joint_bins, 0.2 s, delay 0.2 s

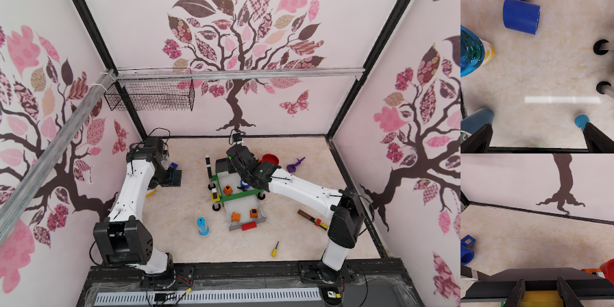R joints 51 104 90 -22 31 20, 391 30 257, 85 20 -49, 23 -97 0, 36. L joints 2 87 85 -76 0 2, 301 315 195, 20 1 -98, 1 -100 -1, 94. Camera -125 60 888, 64 -1 -77, -3 -100 -1

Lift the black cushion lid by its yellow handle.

124 140 145 124 125 125 87 128 128 128 128 128 128 254
